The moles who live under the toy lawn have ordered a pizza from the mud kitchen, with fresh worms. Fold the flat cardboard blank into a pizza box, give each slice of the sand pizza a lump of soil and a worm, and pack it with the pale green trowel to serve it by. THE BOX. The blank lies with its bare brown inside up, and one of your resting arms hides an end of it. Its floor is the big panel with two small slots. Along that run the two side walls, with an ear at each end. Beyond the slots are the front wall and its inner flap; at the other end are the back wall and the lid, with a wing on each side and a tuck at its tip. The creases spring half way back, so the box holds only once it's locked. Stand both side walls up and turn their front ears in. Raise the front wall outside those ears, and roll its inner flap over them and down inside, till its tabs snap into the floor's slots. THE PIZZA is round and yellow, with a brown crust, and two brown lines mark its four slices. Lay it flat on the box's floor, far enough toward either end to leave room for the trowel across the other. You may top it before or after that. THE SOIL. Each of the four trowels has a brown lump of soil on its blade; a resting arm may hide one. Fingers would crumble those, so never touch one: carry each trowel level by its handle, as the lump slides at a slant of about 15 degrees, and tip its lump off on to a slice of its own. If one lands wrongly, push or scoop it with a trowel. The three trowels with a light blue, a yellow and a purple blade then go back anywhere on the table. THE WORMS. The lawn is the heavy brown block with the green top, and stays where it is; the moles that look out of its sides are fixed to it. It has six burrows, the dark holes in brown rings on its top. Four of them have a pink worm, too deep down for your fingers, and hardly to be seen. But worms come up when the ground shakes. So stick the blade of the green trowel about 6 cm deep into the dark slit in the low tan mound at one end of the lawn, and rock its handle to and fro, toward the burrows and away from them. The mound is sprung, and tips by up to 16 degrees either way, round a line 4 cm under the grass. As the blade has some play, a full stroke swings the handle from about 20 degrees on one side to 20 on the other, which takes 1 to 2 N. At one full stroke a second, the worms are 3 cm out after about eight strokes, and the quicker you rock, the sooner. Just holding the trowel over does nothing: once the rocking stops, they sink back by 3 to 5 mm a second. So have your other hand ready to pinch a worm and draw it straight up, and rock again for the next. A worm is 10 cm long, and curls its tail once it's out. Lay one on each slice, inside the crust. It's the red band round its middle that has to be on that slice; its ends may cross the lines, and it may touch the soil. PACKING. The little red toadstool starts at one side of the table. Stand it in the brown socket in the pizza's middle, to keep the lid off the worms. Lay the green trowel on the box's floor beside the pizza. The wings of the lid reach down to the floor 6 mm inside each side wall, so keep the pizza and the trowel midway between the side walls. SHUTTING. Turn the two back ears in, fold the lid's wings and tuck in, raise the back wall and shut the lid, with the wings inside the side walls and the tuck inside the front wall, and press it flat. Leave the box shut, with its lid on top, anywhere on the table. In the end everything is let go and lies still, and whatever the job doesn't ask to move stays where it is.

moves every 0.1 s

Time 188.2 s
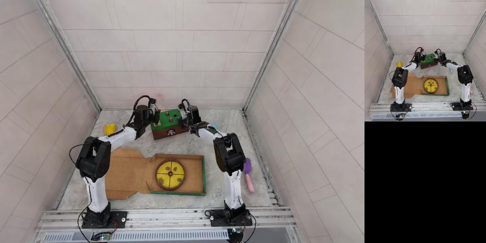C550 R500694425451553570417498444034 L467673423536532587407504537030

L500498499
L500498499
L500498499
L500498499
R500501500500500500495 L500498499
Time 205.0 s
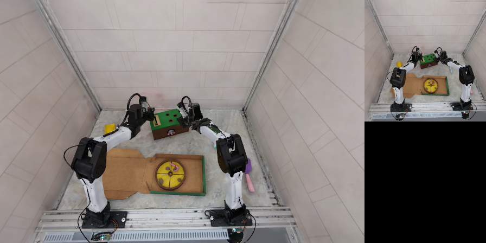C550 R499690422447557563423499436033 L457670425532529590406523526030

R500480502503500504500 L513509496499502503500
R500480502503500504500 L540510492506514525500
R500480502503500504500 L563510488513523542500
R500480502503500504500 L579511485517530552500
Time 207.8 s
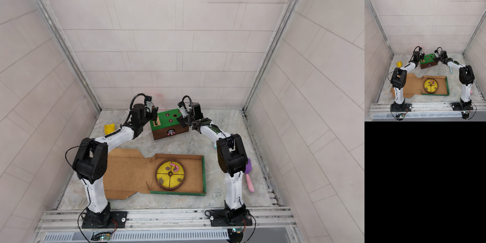C550 R499689422445555562424497436033 L468665422538526589408503538030

R501485501503501501500 L557521489512522541500
R501485501503500501500 L529530495504512528500
R500484501503500501500 L484533503491496500500
R500484501503501501500 L455532509482485477500
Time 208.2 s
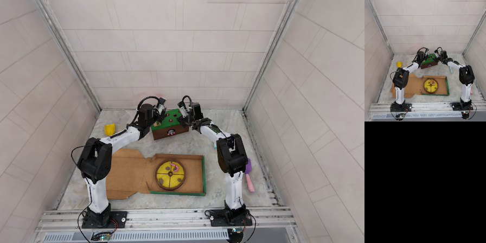C550 R499689422445555562424497436034 L477665421541526587413482547030

R490484498503501501500 L435532510477477460500
R479484494503501501500 L423530509475472451500
R472485493504501501500 L449514502482479463500
R465485491504501501500 L477499498489488476500
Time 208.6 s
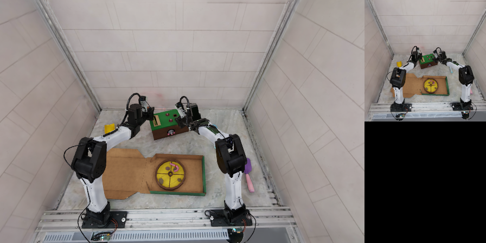C550 R494689420445556562424497435034 L456669425532528590406523526030

R470490496504501501500 L522496493500505508500
R480496503504502501500 L554496489508519534500
R490506509503503500500 L543509492507516530500
R493516512502503500500 L524529494501509516500
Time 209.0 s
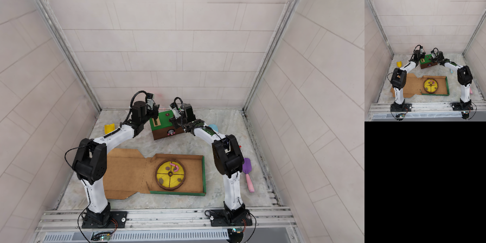C550 R488688419444553563424497435034 L468661423538525589408506538030

R493522511 L500543499495501507500
R491521510 L490544502493498504500
R492511508 L495539502493499503500
R493503506 L499536500494500503500
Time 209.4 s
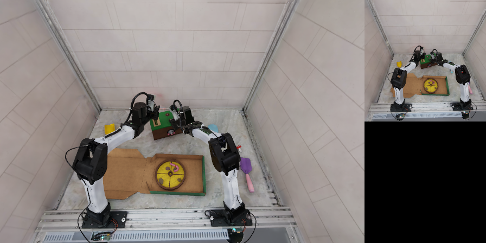C550 R487694422444553564424497435034 L467663423538525589408504538030

R495502503 L500536500494500503500
R496502502 L500536500493500503500
R496502502 L500537499493500504500
R496502502 L500538499493500504500
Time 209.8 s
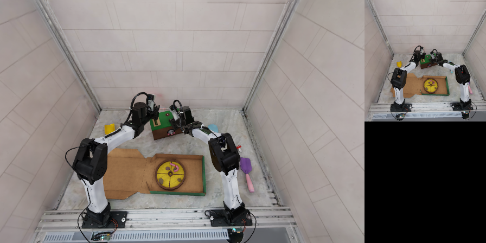C550 R487694422444553564424497435034 L467663423538525589408504538030

R496502502 L499538499493500504500
R496502502 L499538499493500503500
R496502502 L499538499493500503500
R496502501 L500537499493500503500
R498502500 L500536500493500503500
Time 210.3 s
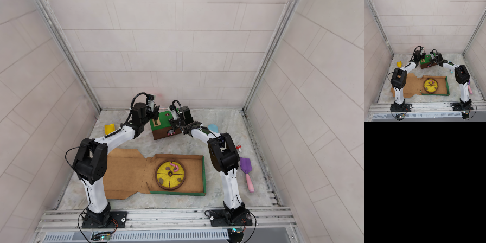C550 R486694422445552565423498436034 L467663423538525589408504538030

L500536500493500503500
L500536500493500503500
R500500500 L500500500500500500500
hold
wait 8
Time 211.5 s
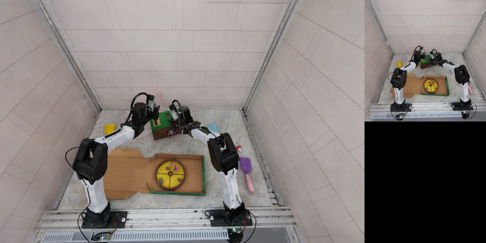C550 R486694422445552565423498436034 L467663423538525589408504538030

hold
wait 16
R502493498
R504487495
R506480493
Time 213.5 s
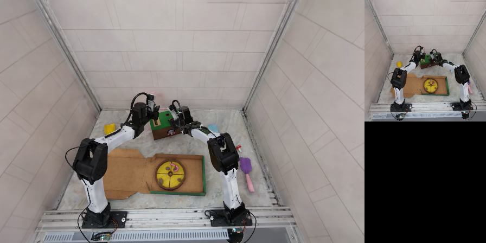C550 R486694422445553565423498436034 L467663423538525589408504538030

R508474490
R515470491
R521466495
R536470503 L525518495503509518500
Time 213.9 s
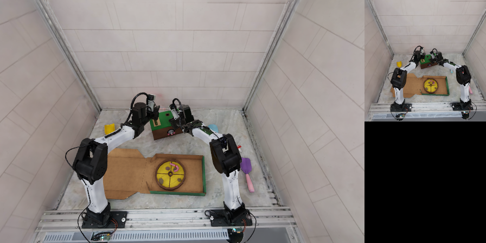C550 R488690420445555563423497436034 L467663423538525589408503538030

R549477509 L550537490506518536500
R542485508 L546535491506517533500
R526489501 L535530493503512523500
R507490493501497500500 L490519500493497496500
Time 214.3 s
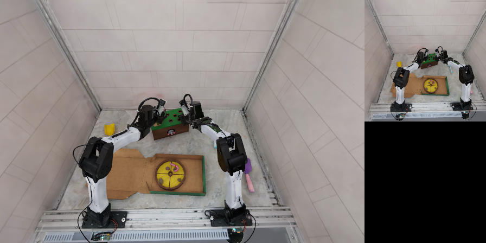C550 R502688426448554566420497439034 L477669421541529587415478547030

R496489489502496500500 L458515507484485474500
R497488490502496500500 L439515508480477458500
R499487492503497501500 L425512507479472450500
R500487493503497501500 L448501502486479461500
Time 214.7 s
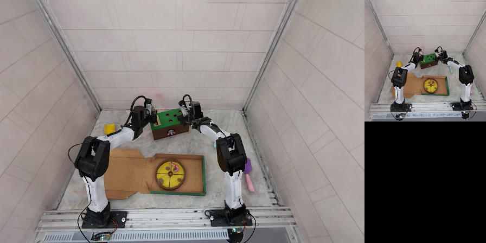C550 R500689424447555564421497438034 L460675424534532589406515530030

R501487493503498501500 L475491499493487474500
R501486494503498501500 L510490497503501502500
R501486494503498501500 L537491494510513524500
R500485494503498501500 L560490490517523541500
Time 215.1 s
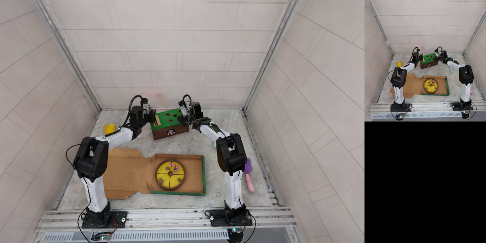C550 R500689424447555564422497438034 L461673424535531589406515531030

R501485494503498501500 L577492487521529550500
R501485494503498501500 L557500490515522539500
R501485494503498501500 L530511494508513526500
R501485494503498501500 L485514503495497498500
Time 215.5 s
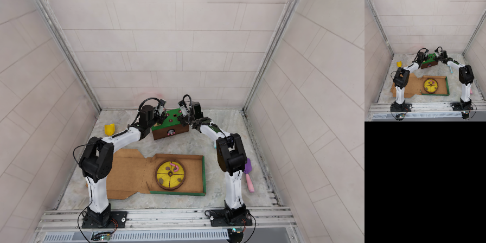C550 R500689424447555564422497438034 L478669421541529586415479548030

R501485494503498501500 L456513508486485475500
R500487495503498501500 L437513509480476459500
R500491497 L425510508479471450500
R500497499 L449498503487479461500
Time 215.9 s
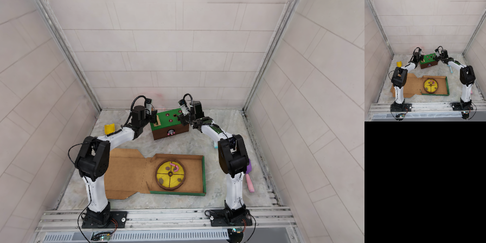C550 R500685423445553565423497437034 L460675424533532589406515530030

R501502500 L475491498494487474500
R501502500 L510490497503502502500
L537490494510514523500
L561490489517523540500
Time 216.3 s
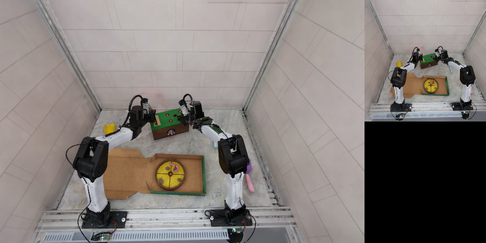C550 R500685423445553564423497436034 L461673424535531588406515531030

L577492486521529550500
L558500490516522539500
L530510495508513526500
L485513503495497498500
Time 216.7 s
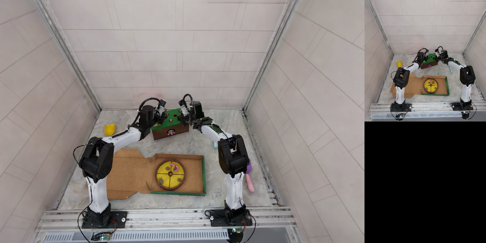C550 R500685423445553564423497436034 L478669420541530586415479548030

L456512509486485475500
R490499498 L436512510481476459500
R479499494 L425510508480471450500
R469500491 L450493502487479461500
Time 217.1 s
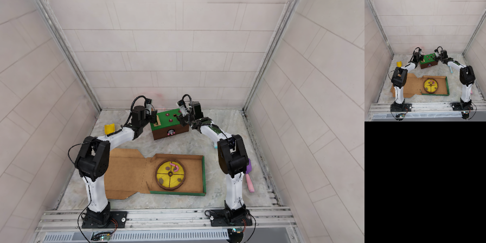C550 R497685421444553564424498435034 L460675424533533588406515530030

R464501490 L476478499494487475500
R472506496 L518473496505505506500
R483511504500504500500 L550473492513519532500
R491518512500505500500 L540485494512516527500
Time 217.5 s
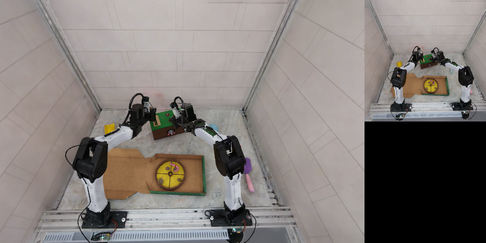C550 R488684418443552563425499434034 L463669424535531588406512533030

R493526515499504500500 L521505496506508514500
R492533515498503500500 L500520498500501505500
R490534514498503500500 L492521501498499502500
R492523512 L496517501
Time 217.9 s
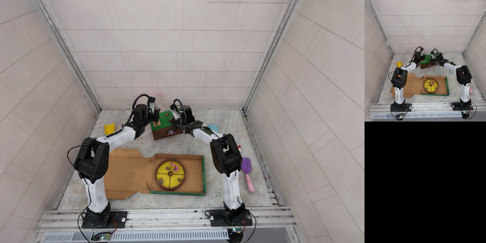C550 R487692420444554563424498435034 L467669423537529588407504538030

R493513509 L499514501
R494506508 L500514500
R495505507 L500515500
R495506506 L500516500497500501500
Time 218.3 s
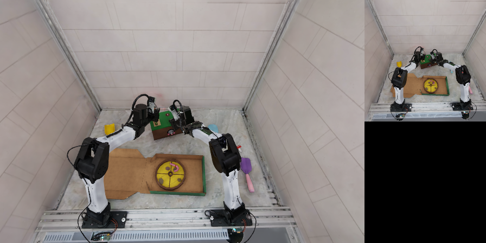C550 R487693421444553564424498435034 L467668423537529588407504538030

R495507506 L500516500497500501500
R495507506 L500516500497500501500
R495507506 L500516500497500501500
R495507506 L500516500497500501500
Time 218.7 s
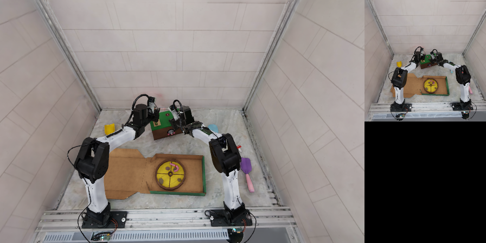C550 R487692421444553564424498435034 L467669423537529588407504538030

R495507506 L500515499497500501500
R495507506 L500511499
R496508505 L500505499
R498507503
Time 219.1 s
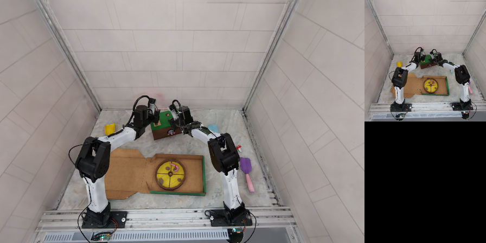C550 R486694422445553565423498436034 L467672423537531588407504538030

R500505501
R500502501
R500502501
R500502501
R500502501
R500502501
R500502501
R500502501
hold
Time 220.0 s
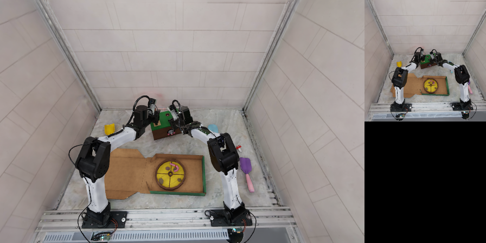C550 R486694422445553565423498437034 L467672423537531587407504538030

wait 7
R502494497
R504487494
R506481492
R508474490
R516470490
R522466492
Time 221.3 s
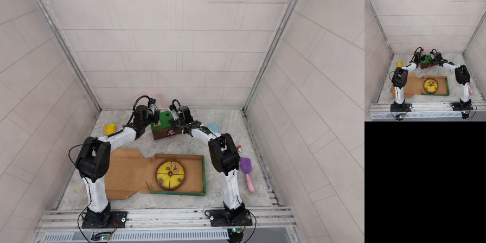C550 R487693421446555564423497437034 L467672423537531587407504538030

R537467500 L527499495507510516500
R550474506 L554499489514520532500
R542482505 L549499491513519530500
R525488498 L537496494510514520500
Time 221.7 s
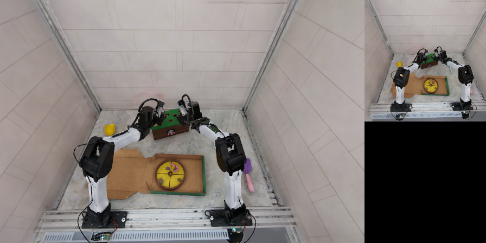C550 R500688426448553567420497440034 L476674421539533586414481547030

R507490490501496499500 L491495502498498494500
R495489485501494499500 L460494508490485473500
R497489486501495500500 L438494509485476457500
R499488488501496500500 L423492509483471449500
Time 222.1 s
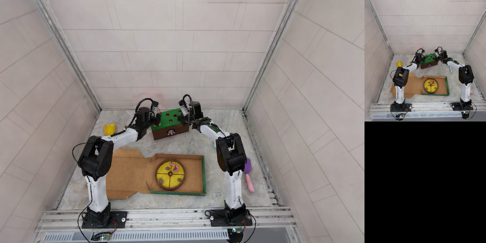C550 R500688426447554566421497439034 L465679423535536587407503536030

R500487489501497500500 L446479506491478460500
R500486490501497500500 L471471503498486473500
R500486490501497500500 L510470500508501501500
R500486490501497500500 L537470497515514522500
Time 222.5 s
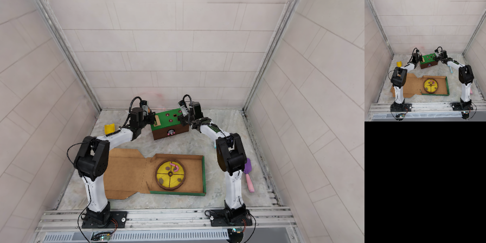C550 R500689425447554565421497439034 L458680424533536587406524526030

R500485490502497500500 L562470492522524539500
R500485490502497500500 L579472489526531548500
R500485491502497500500 L559480492520523538500
R500485491502497500500 L532491497512514525500
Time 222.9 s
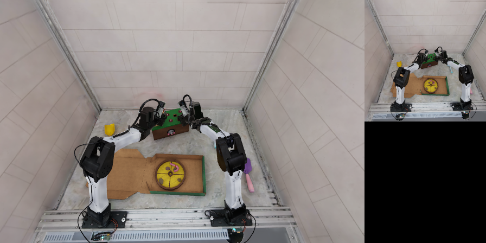C550 R500689425447554565421497439034 L478674420541533585414483548030

R500485490502497501500 L484494505500496497500
R500485490502497501500 L453493512490484474500
R500485490502497501500 L433494513485475458500
R500485491502497501500 L419491512484469449500
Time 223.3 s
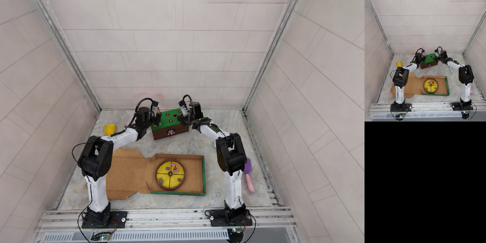C550 R500689425447554565421497438034 L465678423536536586407503537030

R500484491502497501500 L445480505491477460500
R500485493502498500500 L470473503498485474500
R501488494 L507471502508501501500
R501489494 L535471499515513522500
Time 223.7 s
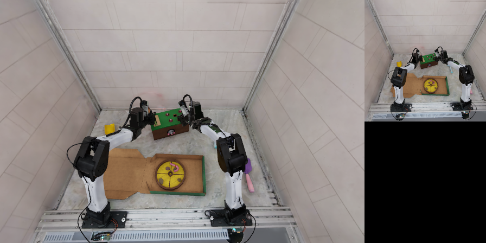C550 R500688424446554565422497438034 L458679423533536587406524526030

R501489494 L560471494522524539500
R501490494 L579473490526530548500
R501490494 L560482492520523538500
R501490494 L533492496512514525500
